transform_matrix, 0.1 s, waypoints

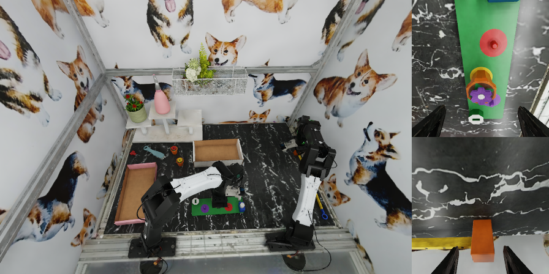R 471 -516 47, 3 -26 -96, 100 -1 3, 51. L 180 9 89, 0 1 -100, -100 1 0, 82. Camera -121 78 895, 65 -3 -76, -4 -100 0
right matrix: 0.016 0.999 0.032 0.471 0.965 -0.007 -0.261 -0.516 -0.260 0.035 -0.965 0.047; gripper: 0.051
left matrix: -0.009 -1.000 -0.004 0.180 -1.000 0.009 0.013 0.009 -0.013 0.004 -1.000 0.089; gripper: 0.082

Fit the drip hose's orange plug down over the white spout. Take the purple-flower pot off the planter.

right matrix: 0.025 0.999 0.027 0.471 0.965 -0.017 -0.262 -0.515 -0.261 0.033 -0.965 0.047; gripper: 0.050
left matrix: 0.013 -1.000 -0.001 0.180 -1.000 -0.013 -0.002 0.010 0.002 0.001 -1.000 0.050; gripper: 0.070
